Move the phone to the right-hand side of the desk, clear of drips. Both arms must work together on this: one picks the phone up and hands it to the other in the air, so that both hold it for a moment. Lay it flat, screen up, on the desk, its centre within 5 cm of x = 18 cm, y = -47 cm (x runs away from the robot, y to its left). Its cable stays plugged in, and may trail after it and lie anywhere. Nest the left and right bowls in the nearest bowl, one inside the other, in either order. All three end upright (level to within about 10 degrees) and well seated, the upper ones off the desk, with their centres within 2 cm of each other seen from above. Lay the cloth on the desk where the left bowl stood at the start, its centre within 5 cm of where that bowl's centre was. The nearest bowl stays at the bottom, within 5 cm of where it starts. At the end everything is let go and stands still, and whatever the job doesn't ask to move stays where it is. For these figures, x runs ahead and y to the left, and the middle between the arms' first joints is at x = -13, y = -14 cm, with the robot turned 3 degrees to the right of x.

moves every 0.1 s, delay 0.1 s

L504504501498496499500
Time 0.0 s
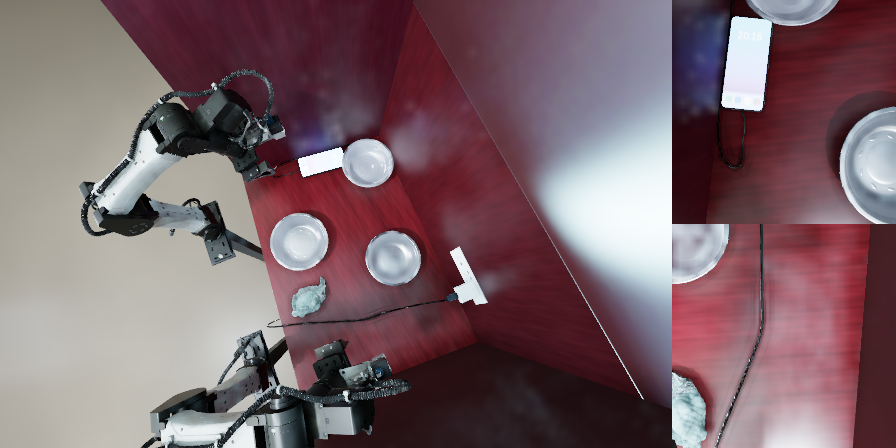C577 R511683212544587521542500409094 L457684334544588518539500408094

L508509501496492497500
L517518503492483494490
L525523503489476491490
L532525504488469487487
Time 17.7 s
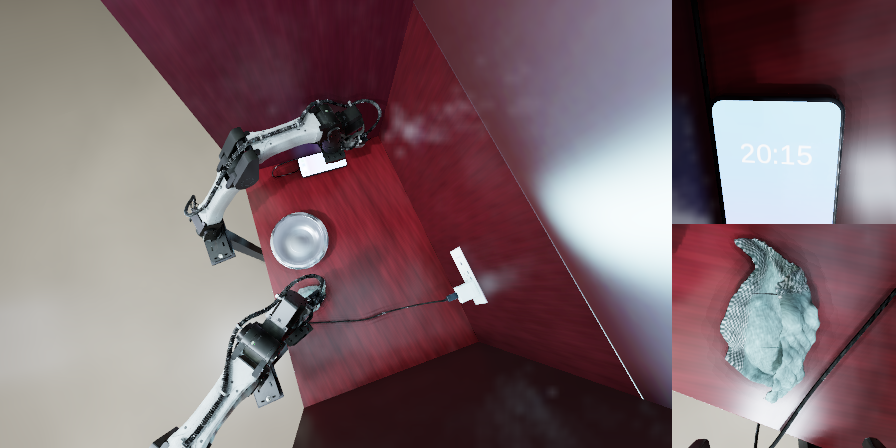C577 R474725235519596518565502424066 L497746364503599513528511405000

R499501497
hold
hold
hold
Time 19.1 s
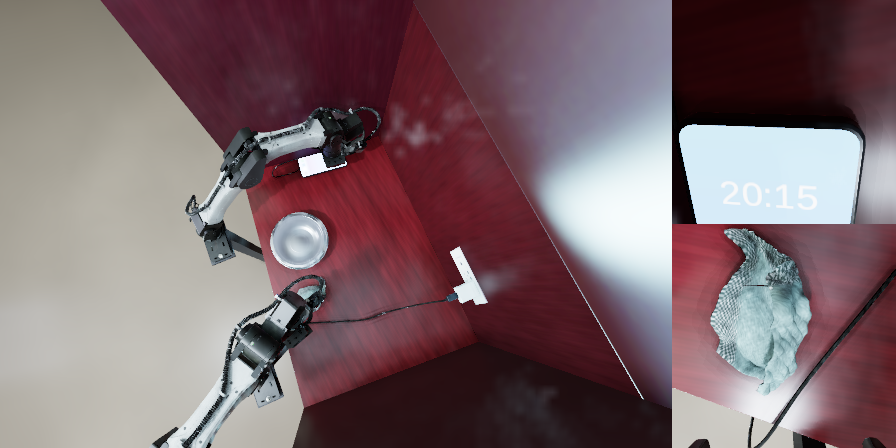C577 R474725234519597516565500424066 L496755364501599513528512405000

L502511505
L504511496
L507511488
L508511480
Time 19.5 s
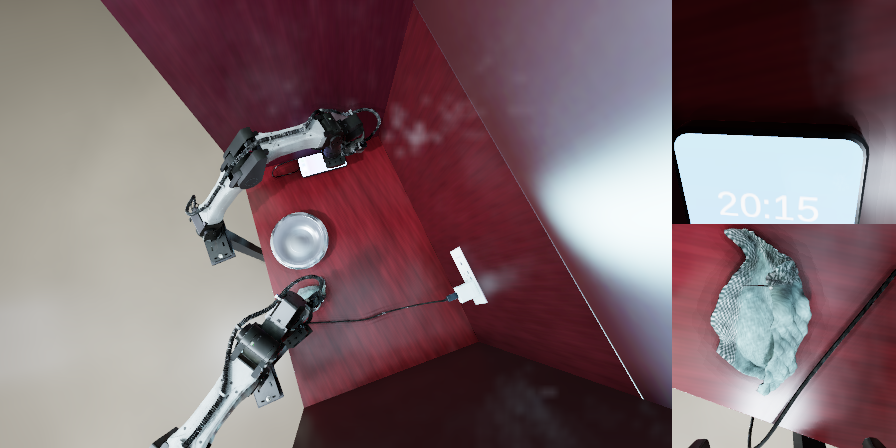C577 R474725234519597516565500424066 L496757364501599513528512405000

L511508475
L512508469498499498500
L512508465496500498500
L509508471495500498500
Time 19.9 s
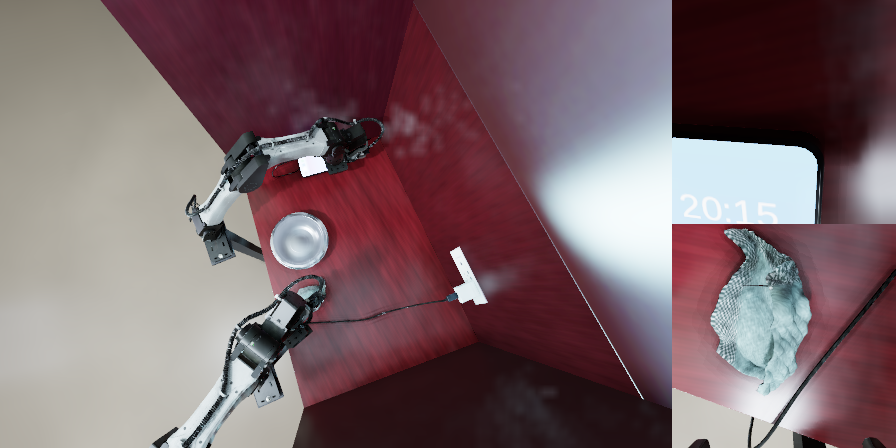C577 R474725234519597516565500424066 L499757360500598518528518406000

L507508472494499498500
L506508474494499498500
L507506479496499497500
L507504486497499497500
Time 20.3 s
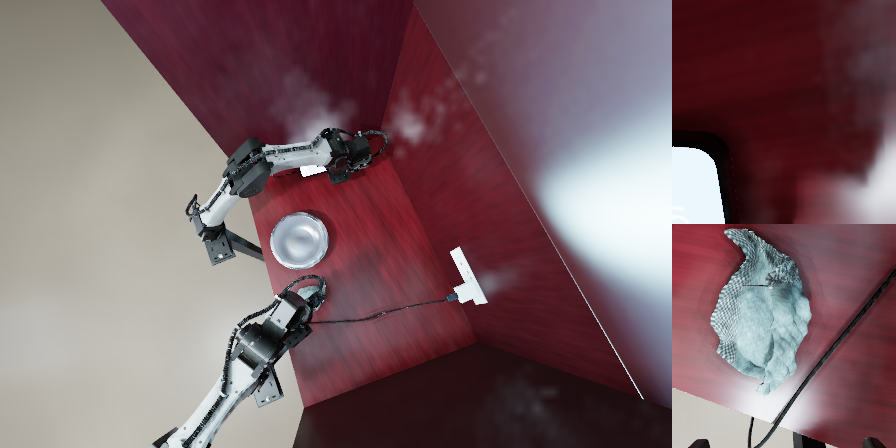C577 R474725234519597516565500424066 L500759352499599516527516405000

L506505488497499496500
L506505486497500496500
L507505483497500497500
L508505480496501497500
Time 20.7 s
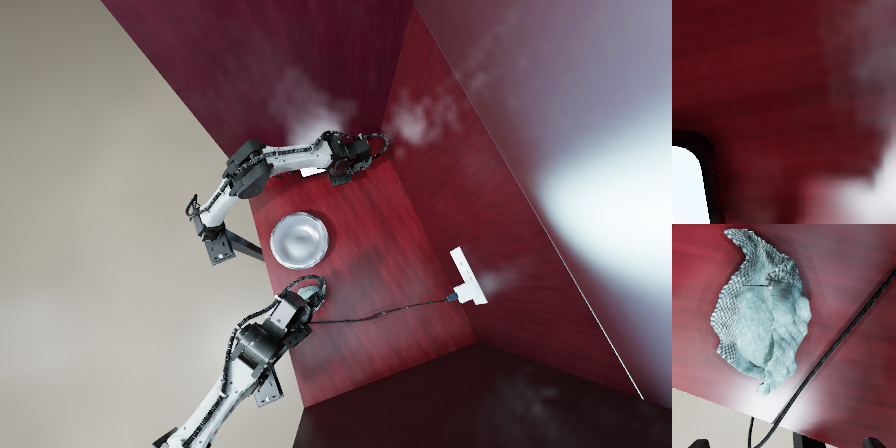C577 R474725234519597516565500424066 L501759351499598517529517406000

L508505479496501497500
L506505482495501497500
L504507486495500498500
L504507487495500498500
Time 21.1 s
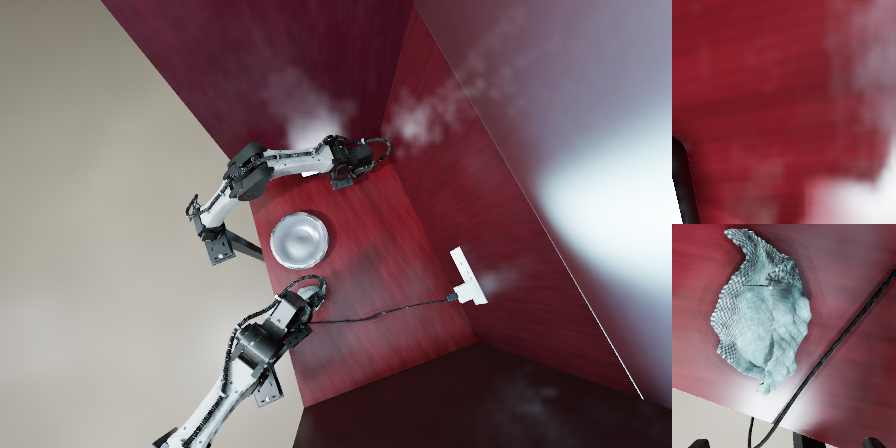C577 R474725234519597516565500424066 L502759348500598518528518406000

L504506487495501498500
L504506487495501498500
L504506487495501498500
L504506487495501498500
L500500500500500500500
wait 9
L500490498
L500480497
L495470509499500500500
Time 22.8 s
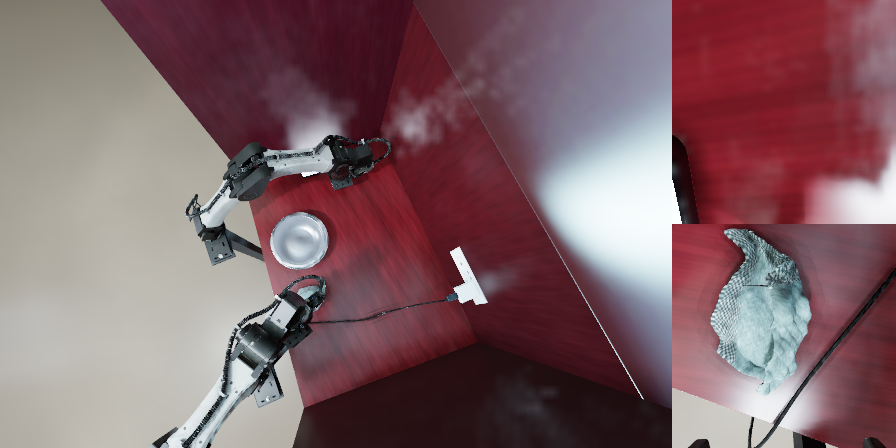C577 R474725234519597516564500424066 L502759348499598518529518406000

L492461522498501498500
L487463537497501497500
L480467547497501497500
L481472544497502497500
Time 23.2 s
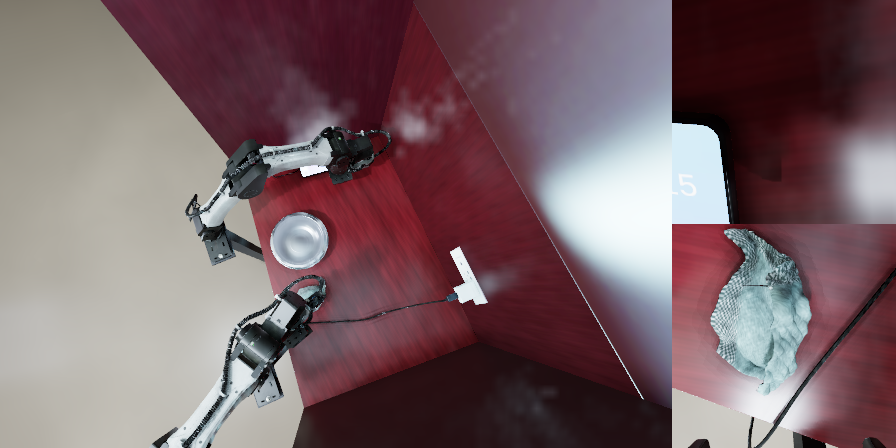C577 R474725234519597516564500424066 L500753353499599516529516406000

L485476534498504497500
L494480517498505497500
L498485507499505498500
L501487502499504498500
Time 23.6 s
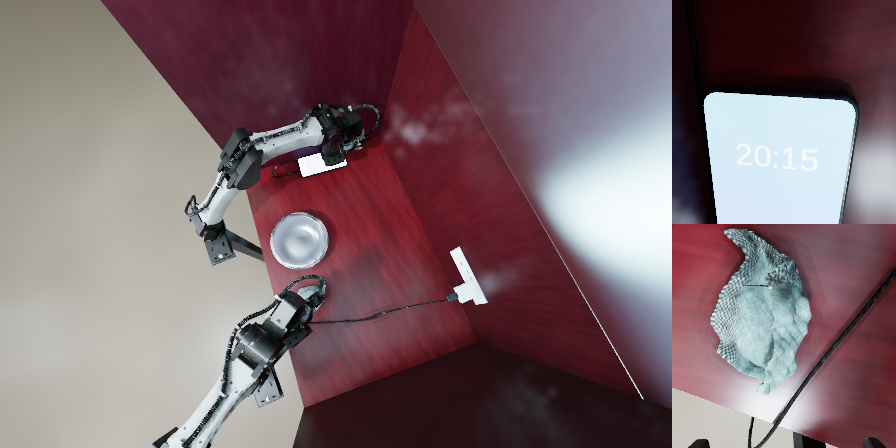C577 R474725234519597516564500424066 L495749364500599514531513406000

L500488502499503498500
L501488503500502497500
L501489503500502497500
L502490503
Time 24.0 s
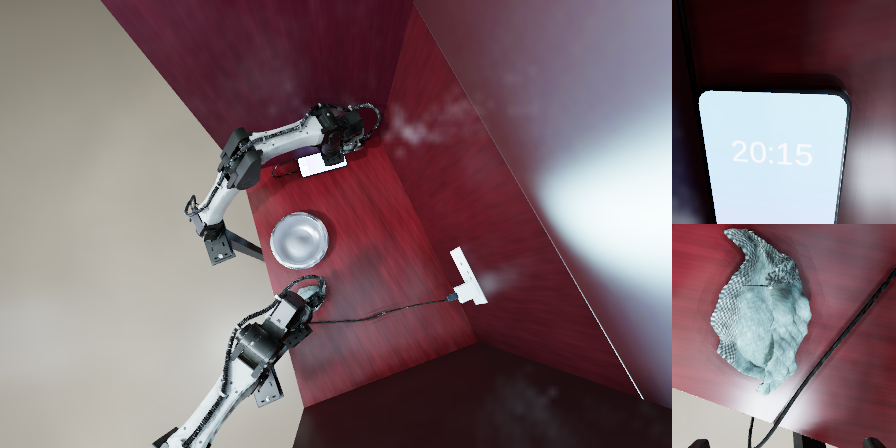C577 R474725234519597516564500424066 L495749363500599513529512405000

L502489502
L501490503
L500492502
L500493502
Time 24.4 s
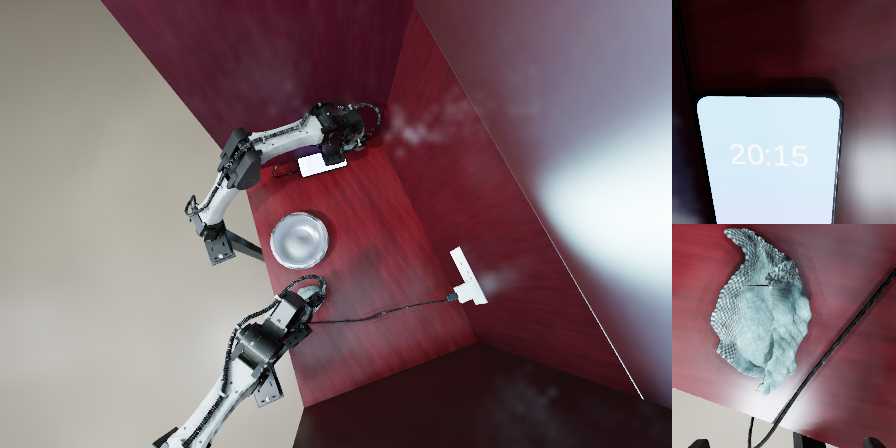C577 R474725234519597516564500424066 L496748363501599512527511404000

L500493502
L499495502
L499498502
hold
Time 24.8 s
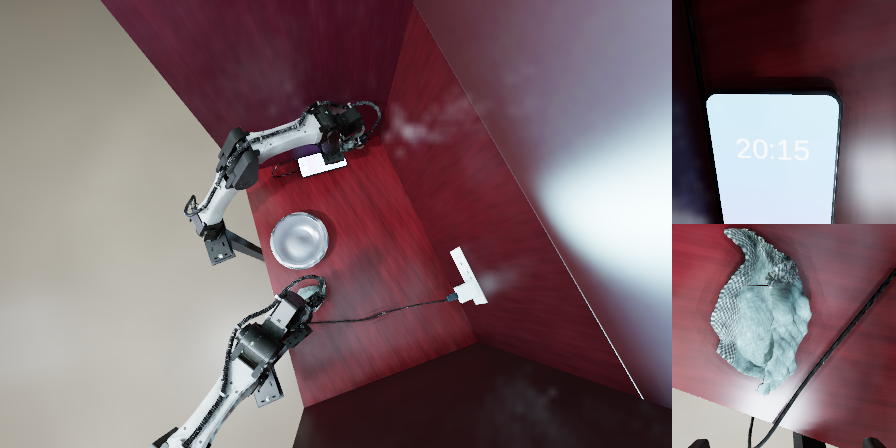C577 R474725234519597516564500424066 L496746363502599513527512404000

L500502500
L500502500
L500502500
L500502500
L500502500
L500502500
L500502500
L500502500
L500502500
L500502500
L502510501
L503520503
L505529504
L506538505
L504540504
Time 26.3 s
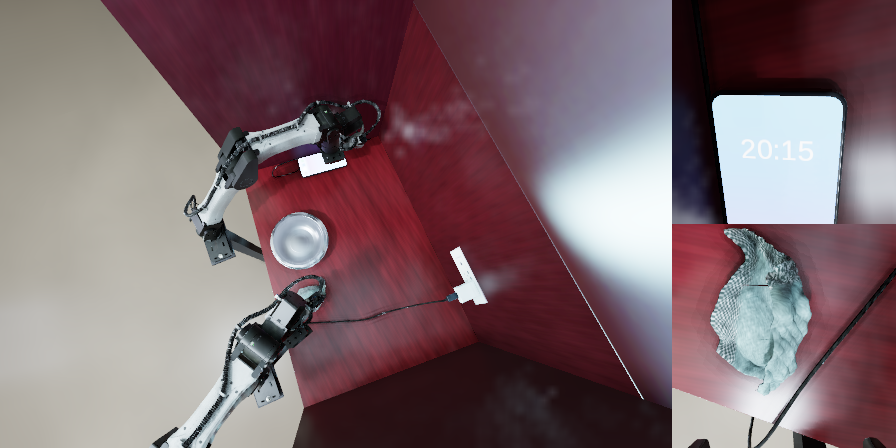C577 R474725234519597516564500424066 L496746364503599514528512405000

L501538503499499503500
L500532502499499503500
L500527502
L499527501
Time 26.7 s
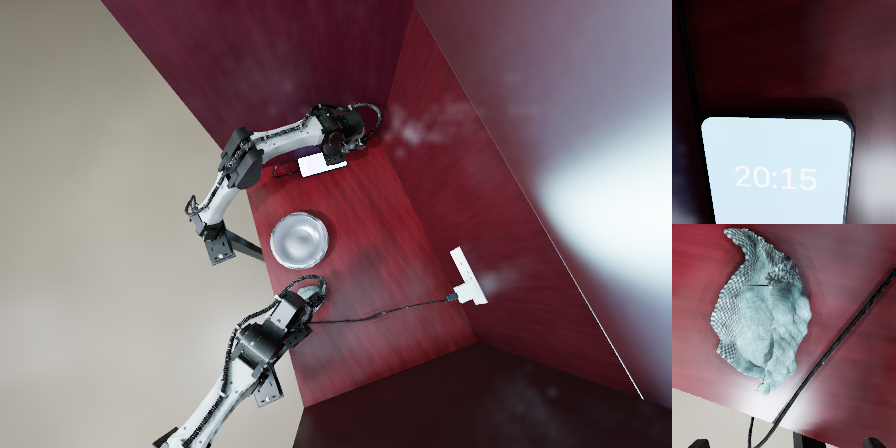C577 R474725234519597516564500424066 L497751365503599514528512405000

L498529501
L500530492499499503500
L502531483498499503500
L505530475499499503500
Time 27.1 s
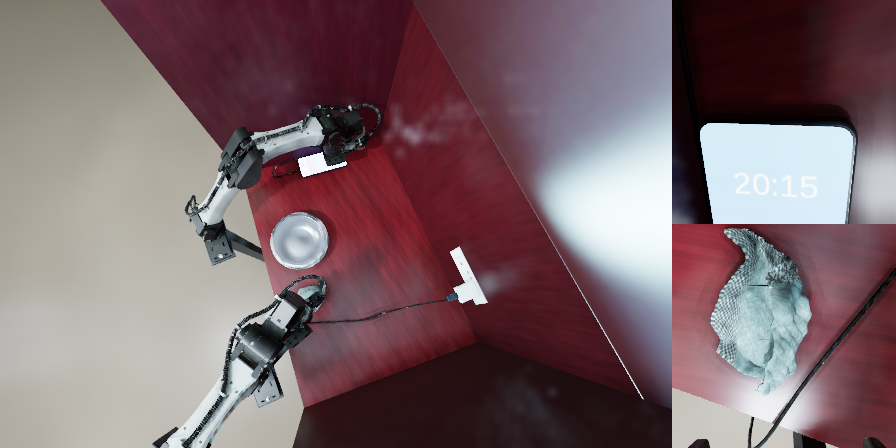C577 R474725234519597516564500424066 L497752364503599514528512405000

L508527471
L511523468
L511519470
L507516482
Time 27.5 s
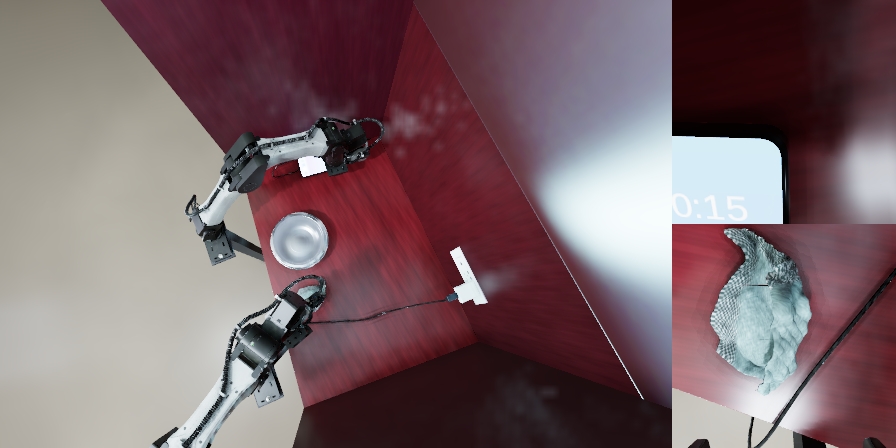C577 R474725234519597516564500424066 L499757356502599512527511404000

L506514485
L506512486
L506512484
L506512485
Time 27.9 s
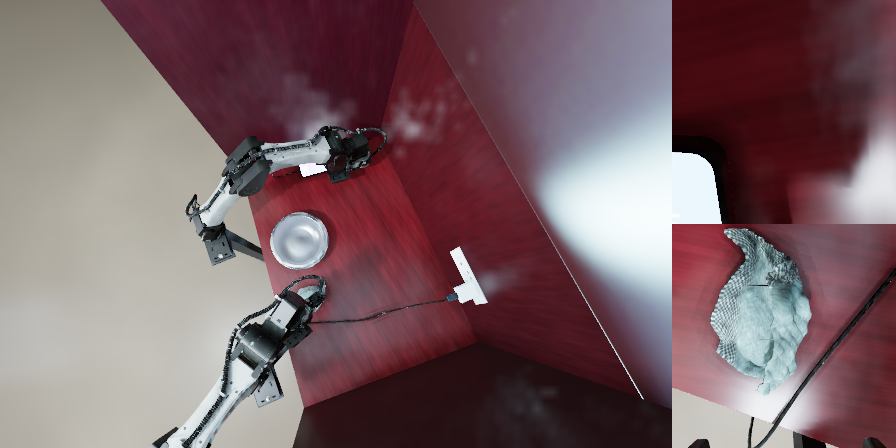C577 R474725234519597516564500424066 L500759352501599512528511405000

L504512484
L503513485
L503512483
L503513482
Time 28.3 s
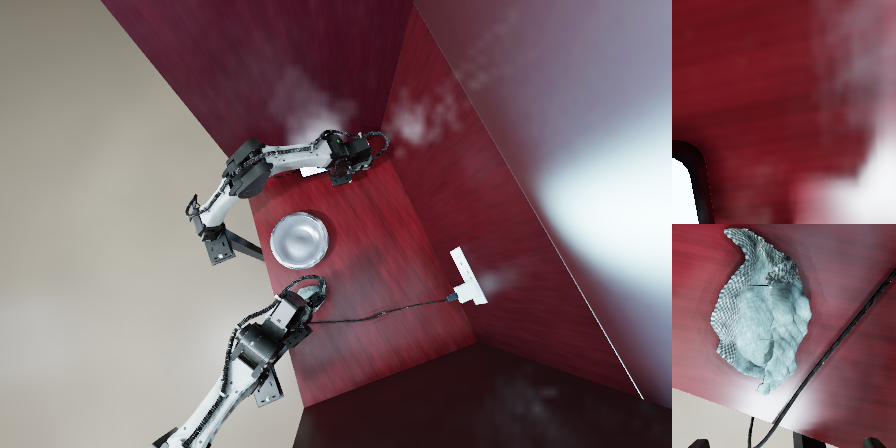C577 R474725234519597516564500424066 L502759350502599514529513405000

L503514481
L502514482
L501516485
L500516487
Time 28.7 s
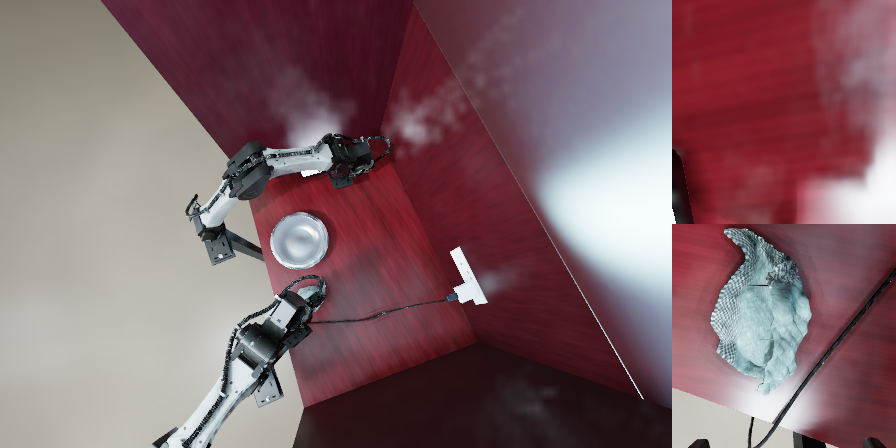C577 R474725234519597516564500424066 L503759348502599515529514405000

L499516488
L499516487
L499516487
L499517488
L500500500500500500500
hold
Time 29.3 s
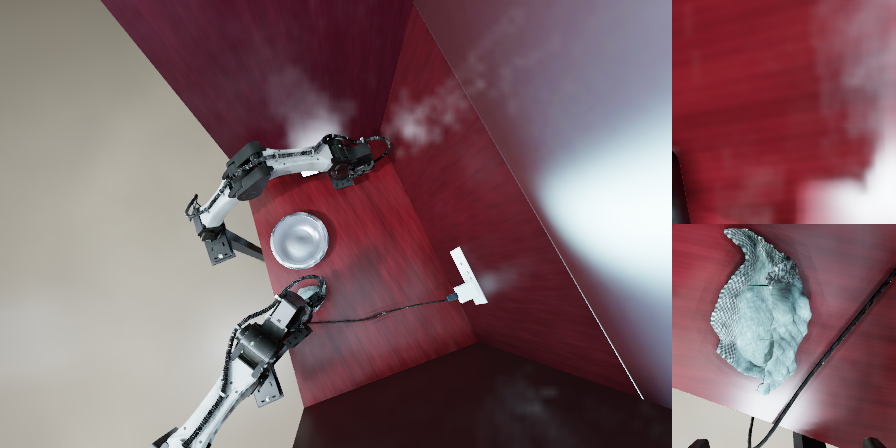C577 R474725234519597516564500424066 L503759348503599516529514405000

hold
hold
hold
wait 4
L499502500
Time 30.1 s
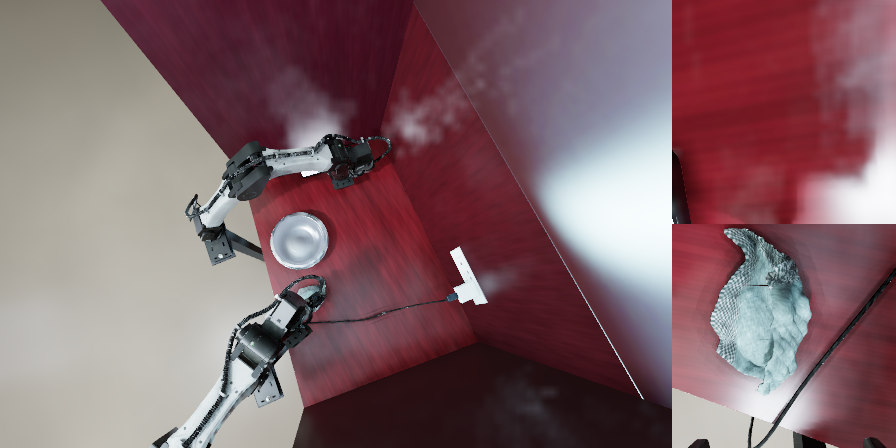C577 R474725234519597516564500424066 L503759348504599515529514405000

L499502500
L499502500
L499492499
L499482498
L493473510
L487468522
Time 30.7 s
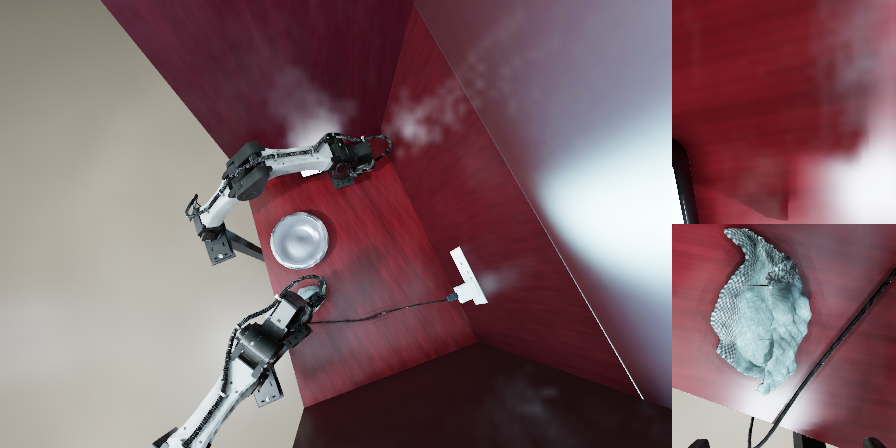C577 R474725234519597516564500424066 L504756348503599515529514405000

L481470533499501501500
L477472545
L479477541
L482484530499503501500
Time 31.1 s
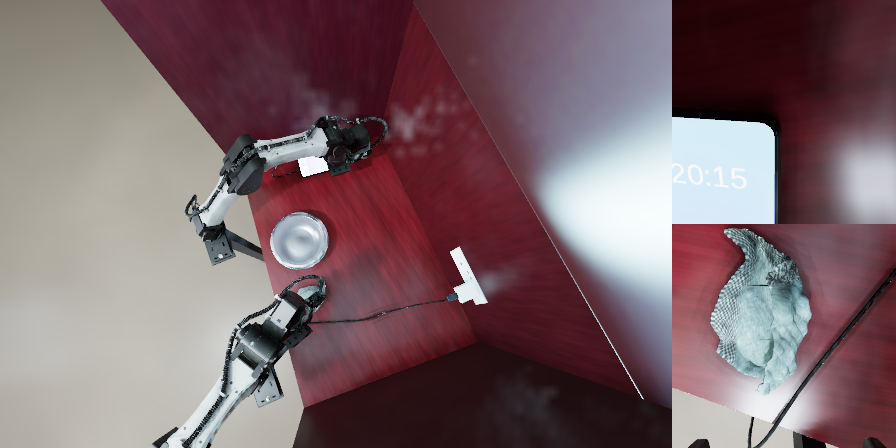C577 R474725234519597516564500424066 L499750358502599515531513406000

L490490512499504502500
L496494503499504501500
L498499498499503501500
L498501498499503501500
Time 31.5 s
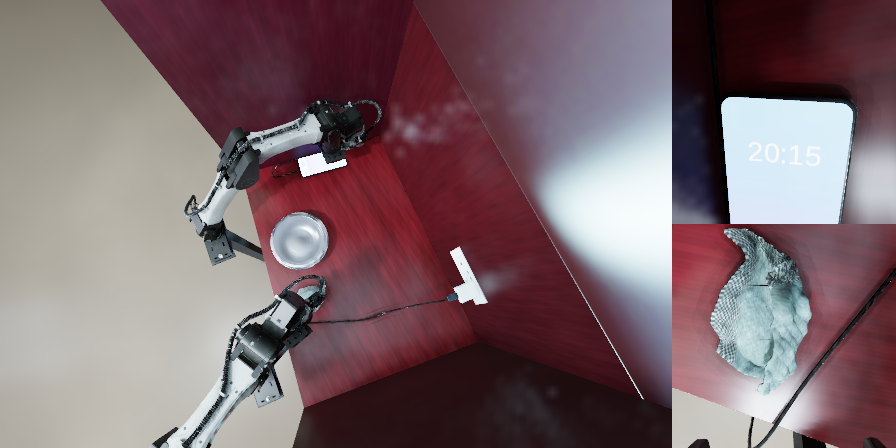C577 R474725234519597516564500424066 L496746365502599515531513406000

L498501498
L499501498
L499501499
L498501499
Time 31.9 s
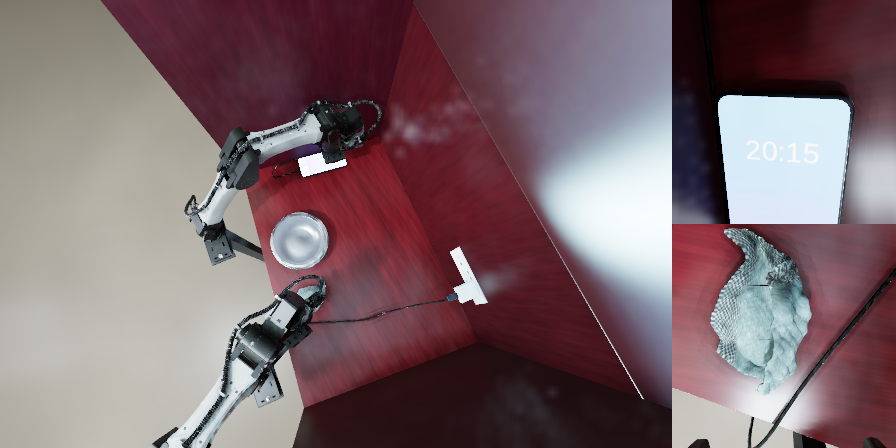C577 R474725234519597516564500424066 L496746364502599514529513405000

L498501499
hold
hold
hold
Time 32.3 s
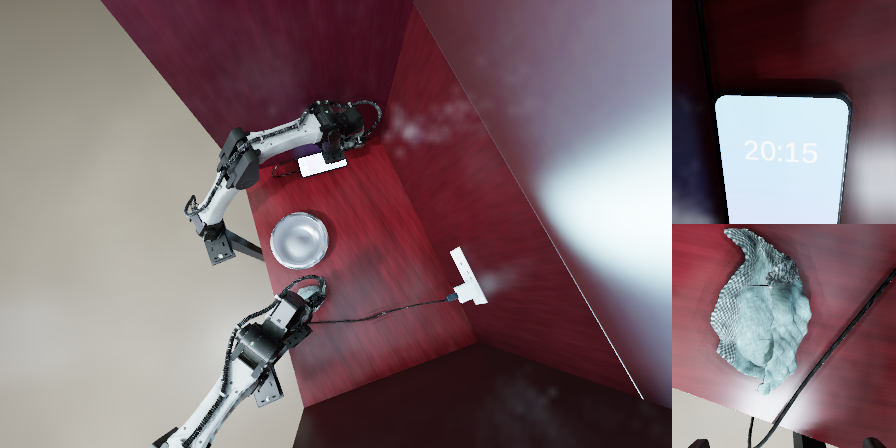C577 R474725234519597516564500424066 L496747364502599514528513405000

hold
hold
L501498501
L501498501
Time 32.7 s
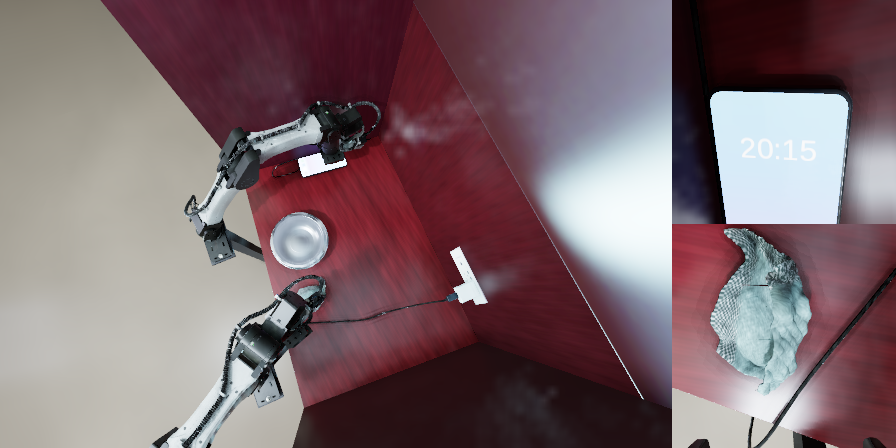C577 R474725234519597516564500424066 L495747364501599513528513405000

L501498501
L512500505502500498500
L524503510503500497500
L538507517505500495500
L546516519506501495500
L534526512504500499500
L522529507
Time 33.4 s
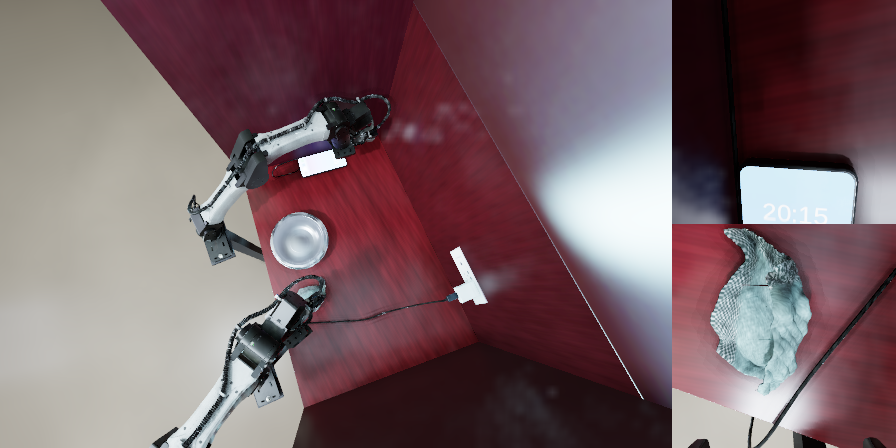C577 R474725234519597516564500424066 L507746370510598519528515405000

L509528503501499503500
L503526503
L500527502
L499530502
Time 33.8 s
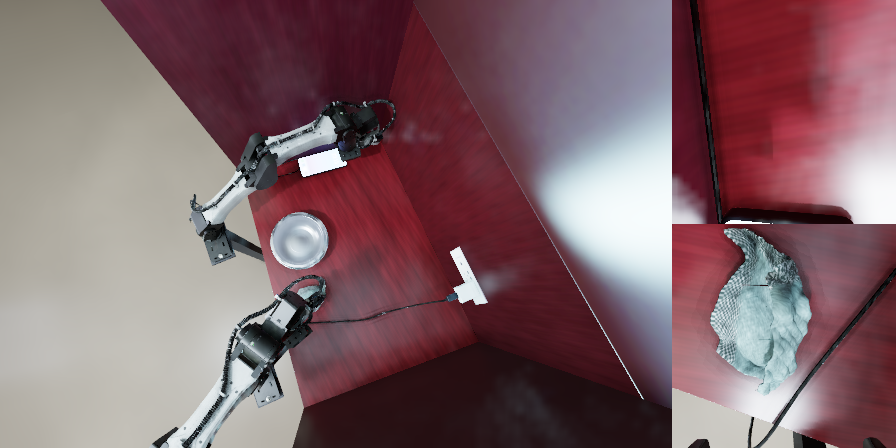C577 R474725234519597516564500424066 L510752370509598518527515405000

L503521505503499500500
L506511506504499498500
L503506504504499498500
L496505501503499499500
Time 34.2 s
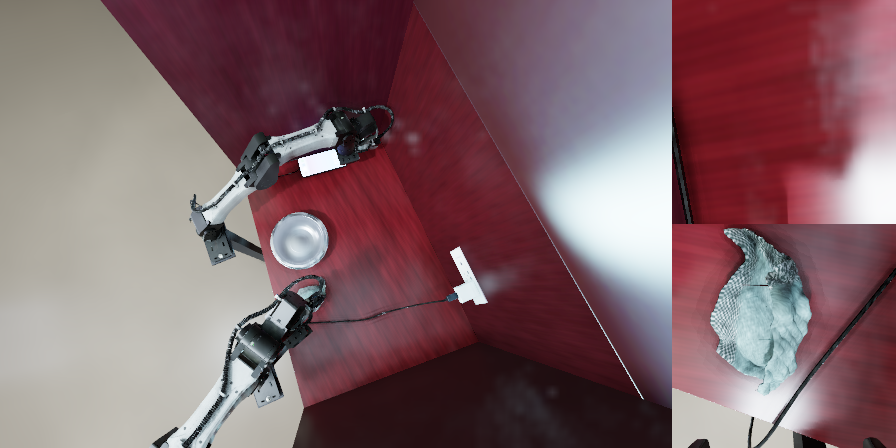C577 R474725234519597516564500424066 L509758369507598517527514405000

L491500495502501500500
L487500489500503502500
L485500485498506503500
L484500482497508504500
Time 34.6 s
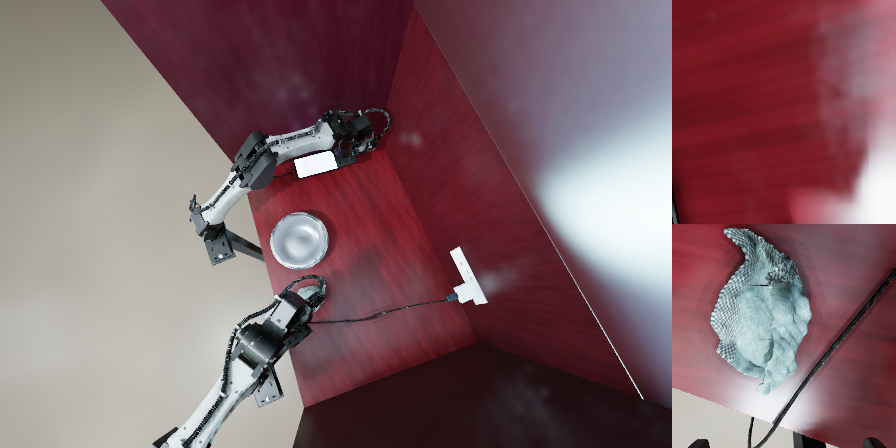C577 R474725234519597516564500424066 L506759367508598517526515405000

L484500479496510504500
L484500477495511505500
L484500475494511505500
L483500475494511505500
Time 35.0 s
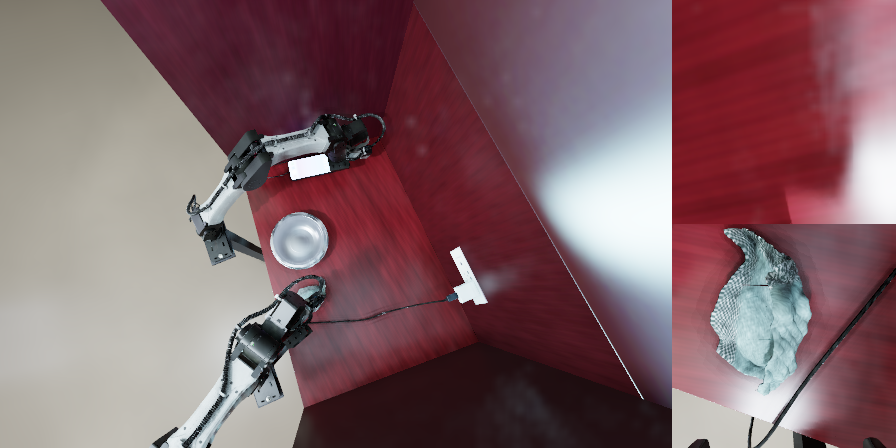C577 R474725234519597516564500424066 L501759362505599513517512402000

L481500473493511505500
L480500473493511506500
L480500473493511506500
L480500474493510506500
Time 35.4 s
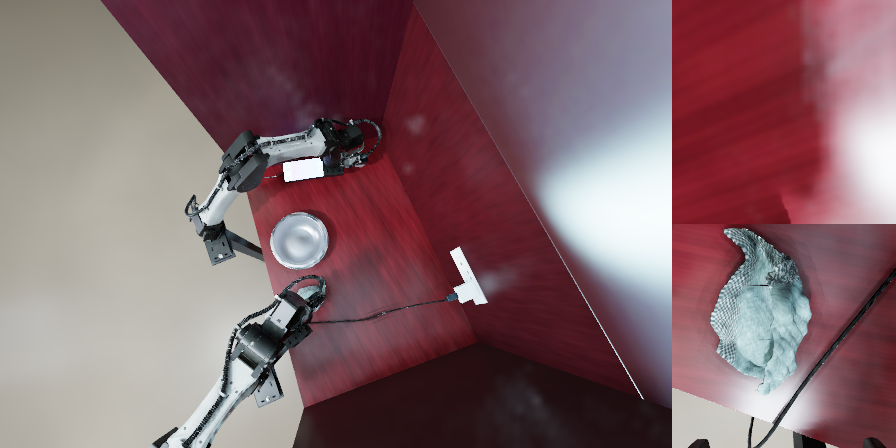C577 R474725234519597516564500424066 L497759356503600508507508401000

L483500479494508506500
L488500486496505505500
L491490490497503504500
L492481491497502504500
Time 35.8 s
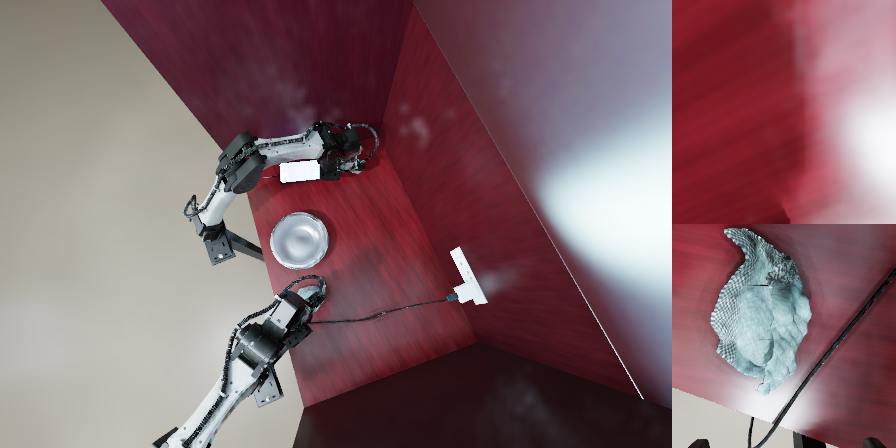C577 R474725234519597516564500424066 L494759352501600505501505400000

L482473493497502507540
L473465496499503509540
L469467499500504510540
L469471501501504510540
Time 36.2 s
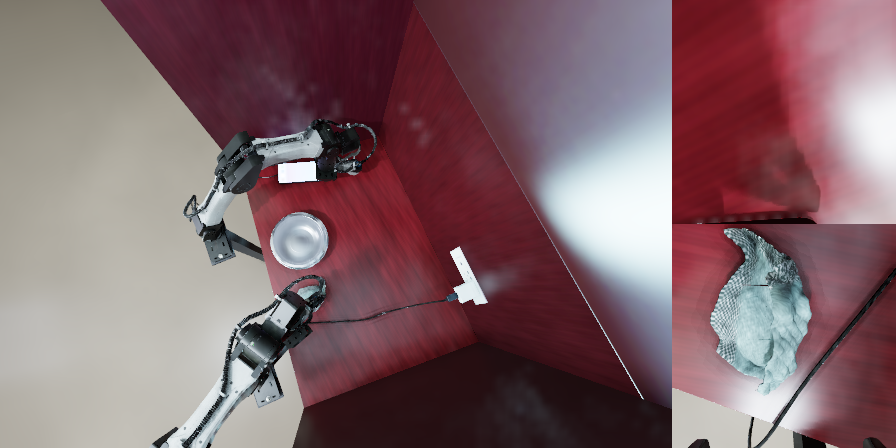C577 R474725234519597516564500424066 L490755350495600501498501400042

L477480503501503508540
L483487505502502506528
L489490507502501504512
L492490507503500502500
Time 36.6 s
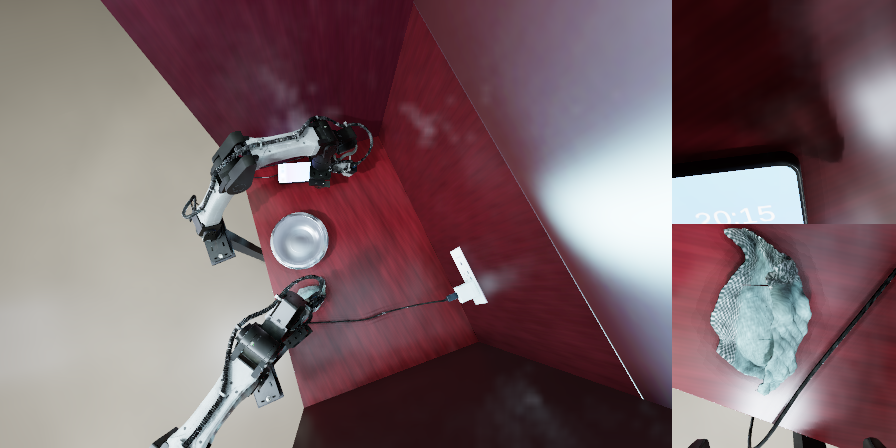C577 R474725234519597516564500424066 L485752348490599500495499400091

L493490507503500502500
L494490507503499502500
L495491506
L498492505
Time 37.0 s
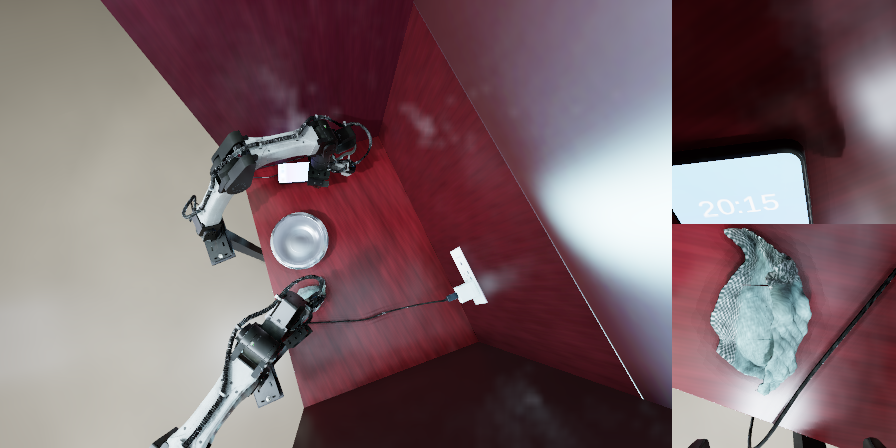C577 R474725234519597516564500424066 L483751349488599501495500400093

L500494503
L501496501
hold
hold
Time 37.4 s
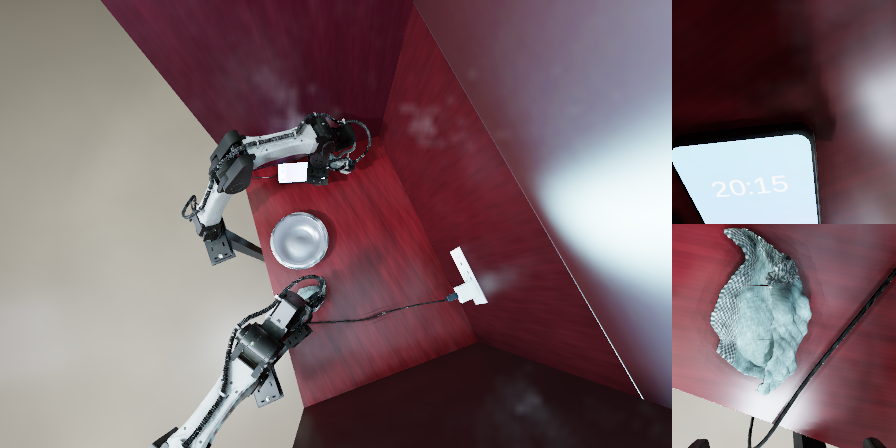C577 R474725234519597516564500424066 L483749350488599502495502400093

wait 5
L504501505500496503500
L506501511500492506500
L506505514499489509500
L498518512497487514500
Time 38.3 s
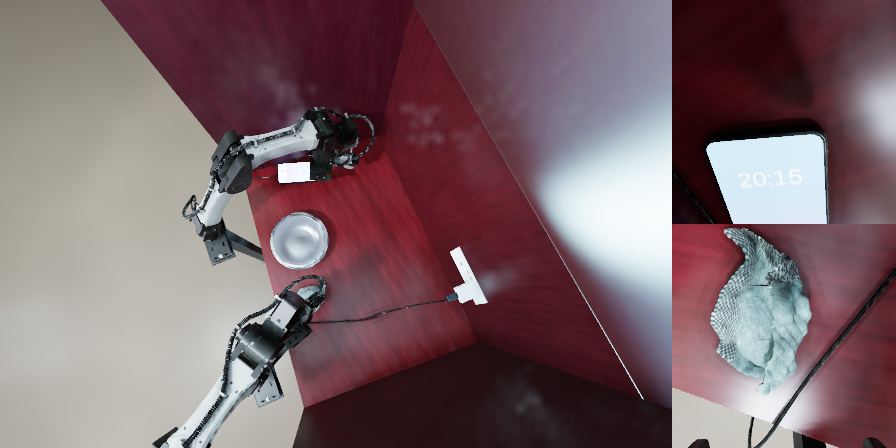C577 R474725234519597516564500424066 L487743353491599505498505400093

L488525504495490516500
L485523499495493513500
L485519496496496510500
L489518498497497508500
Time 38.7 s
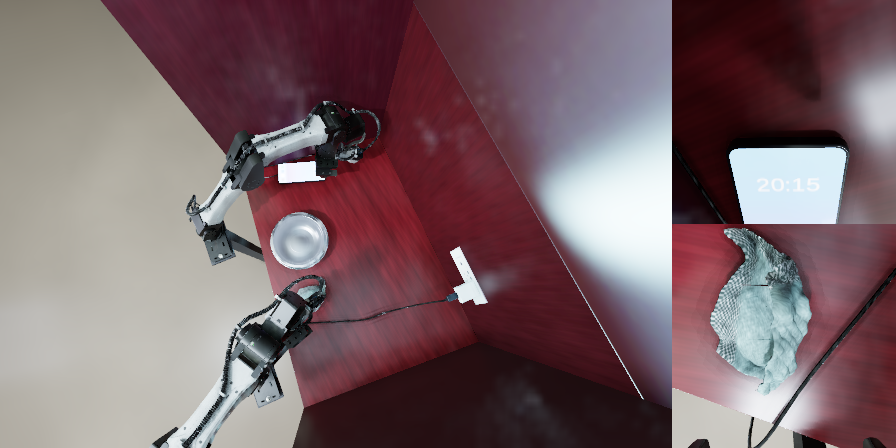C577 R474725234519597516564500424066 L488745356484599503505503400093

L492518499498497507500
L493518499498498507500
L494516499498498505500
L496511500499499503500
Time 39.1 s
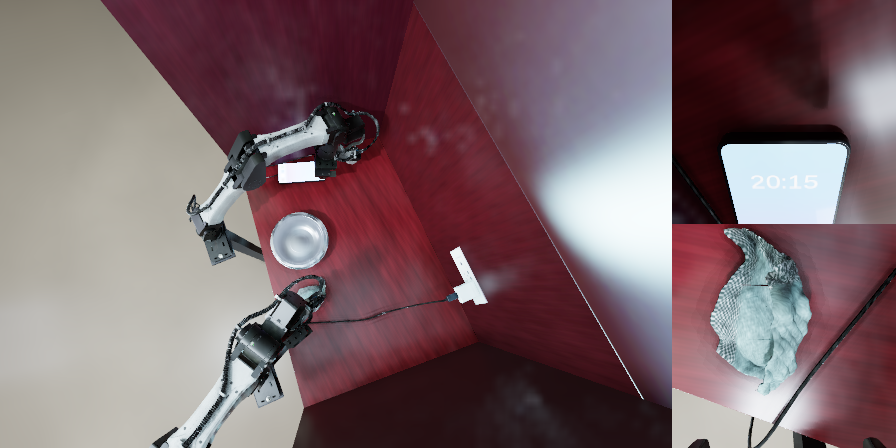C577 R474725234519597516564500424066 L486747355480598501507502400093

L498505500
L498503501
L498503500
L498503500
L499503500
